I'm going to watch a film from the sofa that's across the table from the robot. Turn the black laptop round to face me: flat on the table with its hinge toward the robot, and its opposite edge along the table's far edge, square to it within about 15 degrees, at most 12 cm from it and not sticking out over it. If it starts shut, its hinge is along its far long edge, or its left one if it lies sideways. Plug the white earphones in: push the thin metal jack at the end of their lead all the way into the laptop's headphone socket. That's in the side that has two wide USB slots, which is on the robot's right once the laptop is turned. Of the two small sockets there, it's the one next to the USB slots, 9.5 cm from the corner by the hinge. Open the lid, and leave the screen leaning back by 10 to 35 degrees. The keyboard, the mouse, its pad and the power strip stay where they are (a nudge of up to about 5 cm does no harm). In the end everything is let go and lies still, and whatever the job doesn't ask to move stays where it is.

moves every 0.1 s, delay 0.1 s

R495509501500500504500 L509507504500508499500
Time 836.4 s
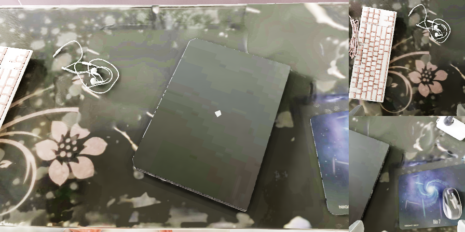C564 R578597321502588548600498499094 L414599320500589546600500501094

R489517502500500508500 L518514507501515499500
R484524503500501513500 L525520510502522496494
R481521505502502516500 L530520512504527494494
R480517506505503518490 L530517513507528493484
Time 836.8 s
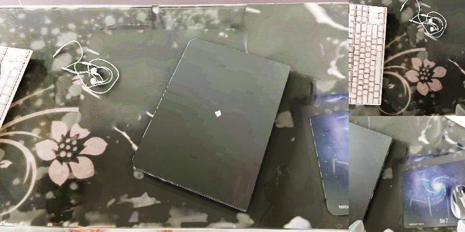C564 R576607321495590543600506498094 L418606322508590542599497488089

R479517507506503519490 L532517514509530492487
R478518507505503520488 L533517514510530491480
R478518508505504520493 L534516514510531490487
R478518509505503521490 L535516515511531490480
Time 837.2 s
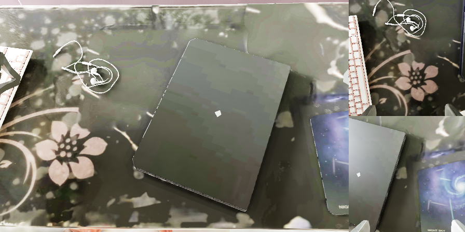C564 R570616322482589542597523495079 L425615325525588541593490464064

R478518508505503521493 L535519516510531489487
R477517508505503521490 L535523516510531489481
R476516509506503521493 L535523516509531488487
R477516509506503522490 L536522515510531488480
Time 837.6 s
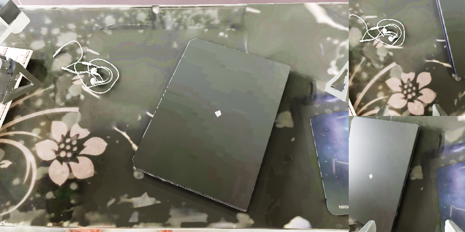C564 R565626323468585542591540490066 L433624329543583536579485441039

R477515510506502522493 L536522515511530488487
R478515510505502522489 L537523513511530487481
R478514510505502522493 L537524513510530487487
R479515510505501522490 L537524513510530486480
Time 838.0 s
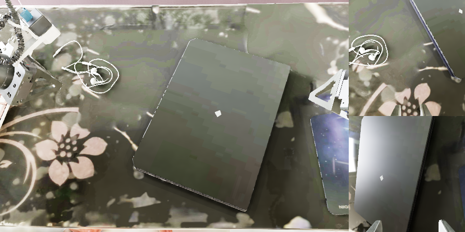C564 R559635324454577544582556488053 L442634333558577527559483421014

R480517510504501522493 L538524512510529486487
R482517510504501522500 L539524511509528486500
R483517509503501522500 L539524510509528486500
R487508508504500517500 L530513507507521488500
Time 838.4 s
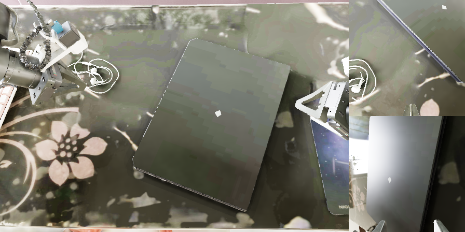C564 R554644324442568544570570486047 L452646337570570513535482408000

R488506508504500517500 L529510510508520487500
R489506508504500518500 L531507513509520487500
R490507505502500516500 L529506512507518487500
R490509504501499517500 L532512509505519487500
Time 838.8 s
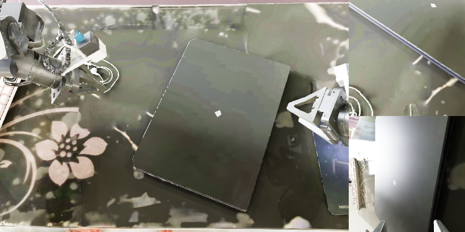C564 R552650326434560545561578485047 L459653341576565503516486402000

R491507505502499517500 L533513509504519487500
R492507503502499516500 L530511508503517488500
R493508502501500516500 L533514504501518488500
R493506502502500516500 L532514500499518488500
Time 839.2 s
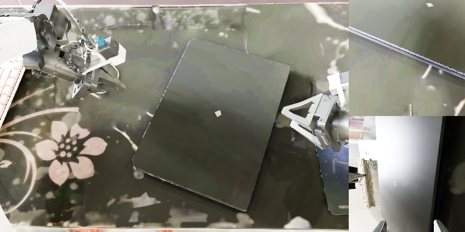C564 R550654326428552545551584483047 L467661346579561494498492400000

R494506502502500516500 L532514501498517488500
R495501501502499513500 L524507495496512490500
R496499502502499511500 L520504491496509491500
R496499502503499510500 L518501492496507491500
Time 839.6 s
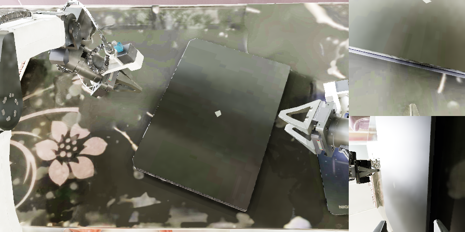C564 R550658327424546546543589483047 L474667349580558484483496401000

R496502500501499510500 L518502495497507491500
R496503498500499509500 L518504494496506492500
R496500498501498508500 L515502492495505493500
R496499498502498506500 L513500492495504494500
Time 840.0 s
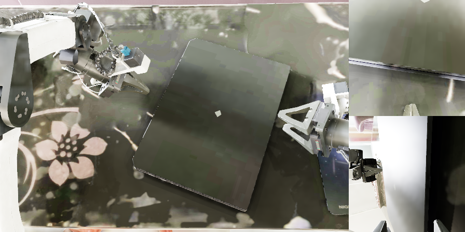C564 R549660328422542547539590483047 L478670350581556481477500403000

R496501497501498506500 L512499493496503494500
R496502497501498505500 L511500492495502494500
R496503497501498505500 L512502493496502494500
R496503497501498505500 L512504494497502493500
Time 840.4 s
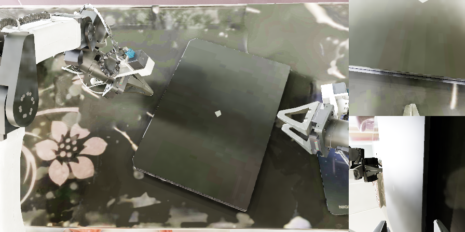C564 R549662328422541547538591484047 L480671350580556480475501403000

R496501496501498505500 L510503494496502494500
R496499496501498505500 L508502493495501494500
R496497496501498505500 L507500492495501495500
R496497496501498505500 L506500493495501495500
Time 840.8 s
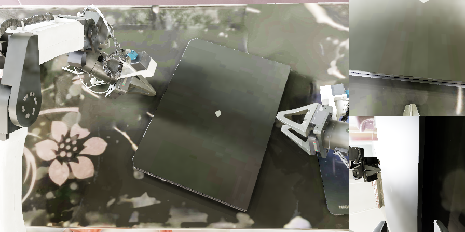C564 R549662328422541547538591484047 L481672350581555481475503403000

R496497496500498505500 L506500492494501495500
R496498496500499505500 L505500491494501495500
R496498495500498505500 L505500491494501495500
R496498495500498505500 L505500491494501495500
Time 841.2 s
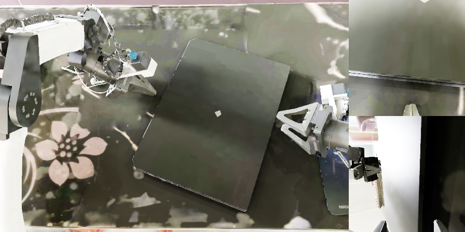C564 R549662328422541547538591485047 L481672350581555481474504403000

R496497496499498505500 L505500491494501495500
R496497496500498505500 L505500491494501495500
R496497496500498505500 L505500492494501496500
R496497496500498505500 L503500493494501498500
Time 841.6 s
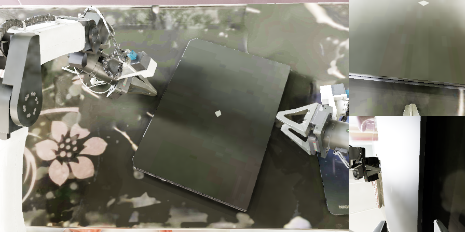C564 R549663328422541547538591485047 L482672350583552480474503403000

R496497496500498505500 L502500494495501500500
R496497496500498505500 L500500495497500501500
R497497496500499504500 L500501496497500501500
R498498497 L500501496
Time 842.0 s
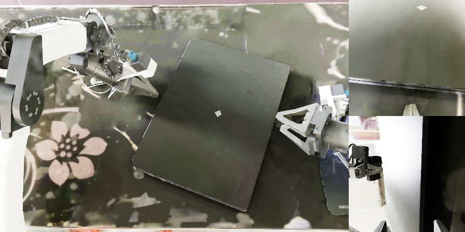C564 R549662328420538546536592485047 L483672349584550478474502404000

R499499498 L499501496
L499501496
L499501496
L499501496
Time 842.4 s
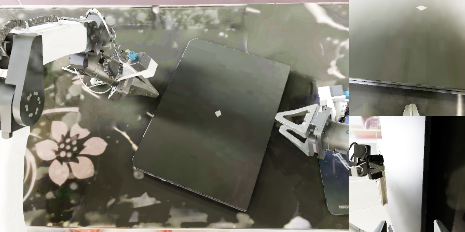C564 R548662327420538546535593486047 L483672349584550478474502404000

L499501496
L499501496
L499500496
L499501496
L499500496
R497498501 L502501495
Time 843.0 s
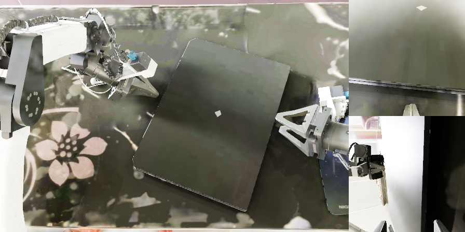C564 R548662327419537546535593485047 L483672349584550478474502404000

R494496502 L504501494
R494496502 L505501495
R493496504 L505501495
R492496505 L505501496
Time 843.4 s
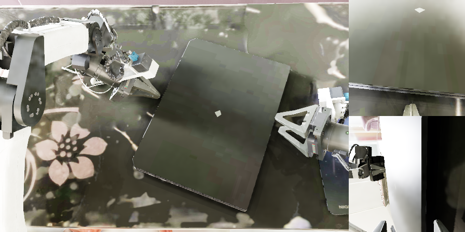C564 R548662327419537546533593483047 L484672348584550477473501404000

R492496505 L504501497
R494496505502500497500 L504501498
R494496504502499498500 L505500497500500502500
R494495504503499498500 L505500497
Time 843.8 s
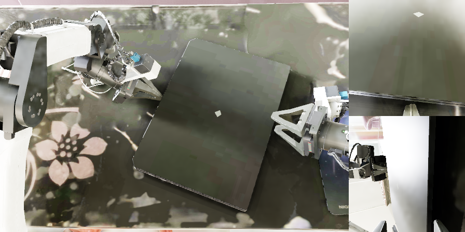C564 R545662328418536545532593483047 L486672347585547476473499404000

R496495503503499498500 L503500498
R497496503503499497500 L503500498
R498496503502499497500 L503500498
R498496503502499497500 L503500498
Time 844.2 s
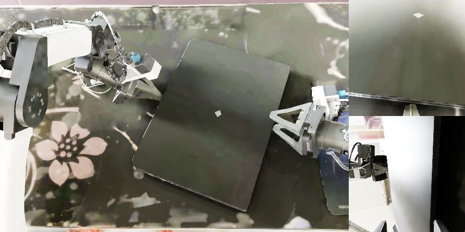C564 R545661328418536545532593484047 L486672347585547476473499404000

R498496503502499497500 L503500498
R498496503502499497500 L503500498
R498496503502499497500 L503500498
R498497503502500498500 L503500498
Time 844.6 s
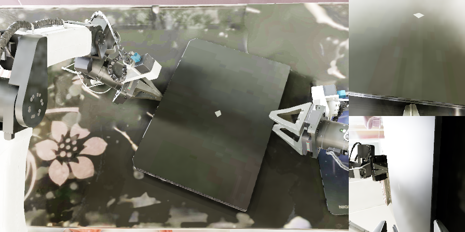C564 R545661328418536545532593484047 L486672347585547476474499404000

R499497503 L503500498
R499497502 L503500498
R499497502 L503500498
R499497502 L503500498
R499497502 L503500498
R499497502 L503500498
R499497502 L503500498
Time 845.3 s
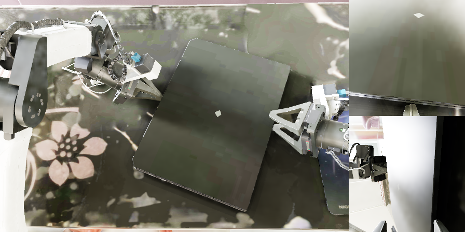C564 R545661328419537546533593484047 L486672347585547477474499404000

R499498501 L503500498
R499498501 L503500498
R499498501 L503500498
R499498501 L503500498
R494495499502497501500 L505499497500501502500
R490492497503496503500 L506498496
R487488496505494505500 L509497494500502501500
R484484495506492507500 L511496492499503500500
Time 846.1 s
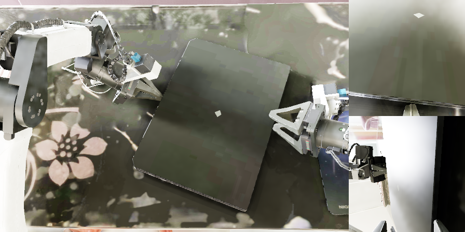C564 R545661328420538546534592484047 L486672347585547477474499403000

R481479494508489509500 L514495490498503499500
R478474493509487511500 L516494488498504498500
R476470493511485513500 L517493487498504498500
R474465492513483514500 L519492486497504498500
R473461493515483515500 L519492486497504498500
R473457493516482516500 L519492486497504498500
R473455493516482515500 L518493486497504498500
R473453492516482515500 L518492486497504498500
R473451492516482515500 L518492486497504498500
R473451492515482515500 L519493486497504498500
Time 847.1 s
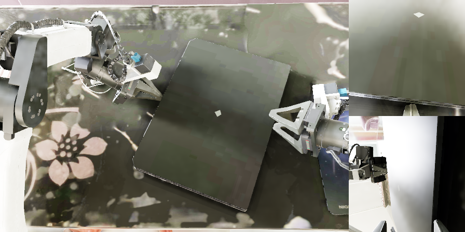C564 R545660328420538547534593484047 L486672347585547477474499403000

R473451492514482515500 L519492486497504498500
R475455493512484513500 L518492486497504498500
R494473498504494507500 L518493486497504498500
R500483500499499504500 L519492486497504497500
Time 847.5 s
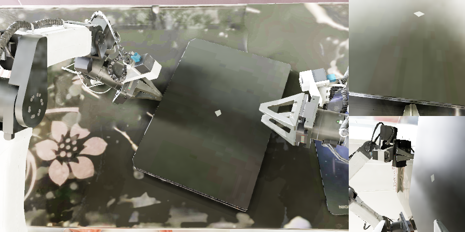C564 R536647326410523537525597502047 L486672347585547477474499403000

R502485501497501502500 L518493487497504498500
R503487500496502501500 L517493487498504498500
R502489500495502500500 L517493487498504498500
R502491501494502500500 L517494488498504498500
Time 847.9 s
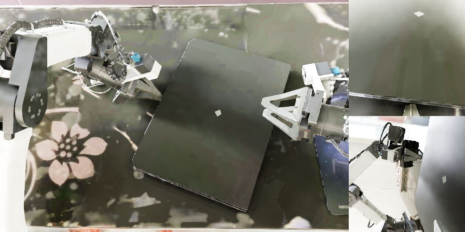C564 R536642326410522537525597504047 L486672347585547477474499403000

R502493502493503499500 L516494488498503498500
R502494503493503499500 L516494489498503499500
R504502503492505497500 L515494489498503499500
R507509504491506496500 L513495490499503499500
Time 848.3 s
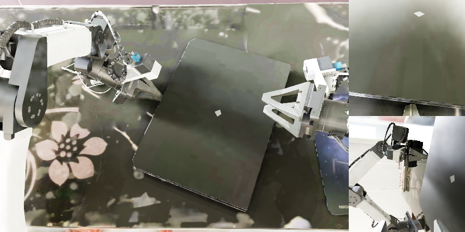C564 R536638326410523537525597502047 L486672347585547477474499403000

R511516505490508495500 L511496492499503500500
R514519506490509494500 L508497494500502501500
R517520507491511493500 L505498496500501502500
R519520507491511493500 L503500498501501502500
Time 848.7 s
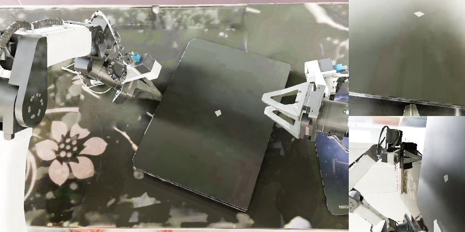C564 R537641327412528539529596496047 L486672347585547477474499403000

R517518506492510494500 L503500498
R517517505492509495500 L502500498501501503500
R516516504493508495500 L502500499501501503500
R516515504493508495500 L501500499501501503500
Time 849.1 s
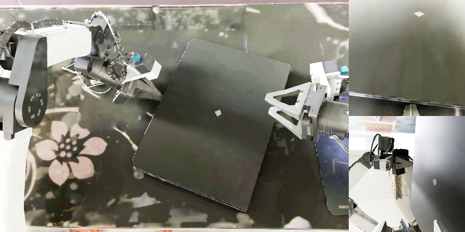C564 R539644328416533544533594492047 L486672347585547477474499403000

R515514503494507496500 L501500499501501503500
R514514503495506496500 L502500499501501503500
R515514504496506496500 L502500499501501503500
R514514503496506496500 L501500499501501503500
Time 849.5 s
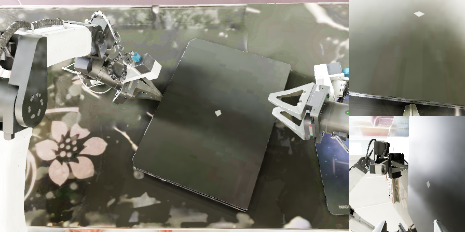C564 R541645329419536546535593489047 L486672347585547477474499403000

R512513502496505497500 L501500499501501503500
R510512502496504498500 L502500499501501503500
R509511501496504498500 L501500499501501503500
R509511501496504498500 L502500499501501503500
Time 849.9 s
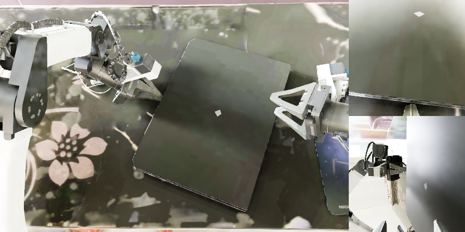C564 R542645329420537547535593488047 L486672347585547477474499403000

R509511501496504498500 L502500499501501503500
R509511501496503498500 L502500499501501503500
R509511501496503498500 L502500499501501503500
R507510500497503499500 L501500499501501503500
R505510500497502499500 L501500499501501503500
R505510500497502499500 L501500499501501503500
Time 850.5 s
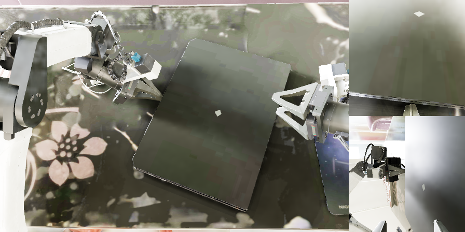C564 R543646330420537548536593488047 L486672347585547477474499403000

R505509500497502499500 L501500499501501503500
R505510500497502499500 L501500499501501503500
R505510500497502499500 L501500499501501503500
R505509500497502499500
R505509500497502499500
R505509500497502499500
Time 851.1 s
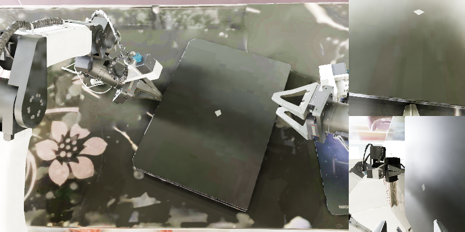C564 R543646330421537548536592488047 L486672347583550477473499404000

R505509500497502499500
R505509500497502499500
R504509499497502499500
R503507499
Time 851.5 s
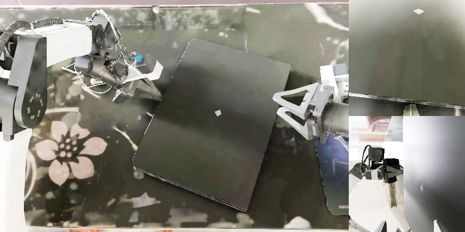C564 R544647330422538549536592486047 L486672347583550477473499404000

R501505498
R500504498
R500504498
R500503498
R500503498
R500503498
R500503498
R500503498
R500503498
R500503498
R499502498
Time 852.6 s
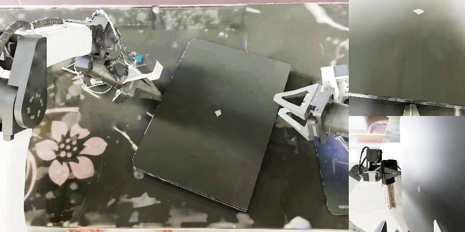C564 R545648330422539549537592485047 L486672347583550477473499404000

R499502498
R499502498
R499501498
R499501498
R499502498
R499501498
R499501498
R499501498
R499501498
R501510496499499501500
R503519494499498502500
R505526493499497502500
R504523493502496503500
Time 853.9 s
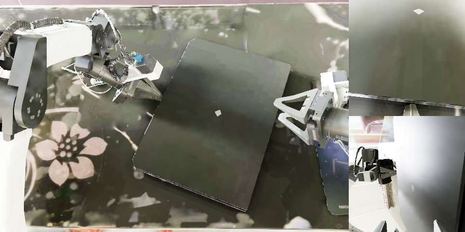C564 R546652329422541548537591481047 L486672347583550477473499404000

R501510497505496503500
R499504500508496502500
R497502503508496502500
R497504503508497502500
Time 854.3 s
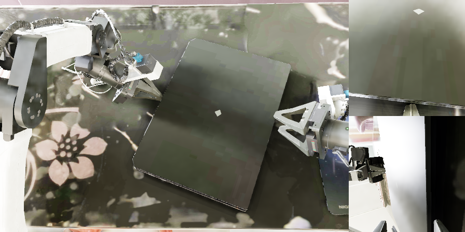C564 R547660326421542545536591479047 L486672347583550477473499404000

R497505503507497502500
R497501504507498502500
R496496506507498502500
R494493506507498502500
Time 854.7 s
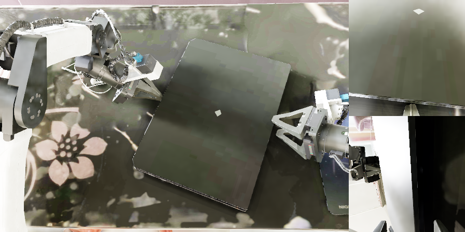C564 R547663326421542545537591480047 L486672347583550477473499404000

R492492506505498503500
R491493506504498503500
R489492505504497503500
R489492503504497504500
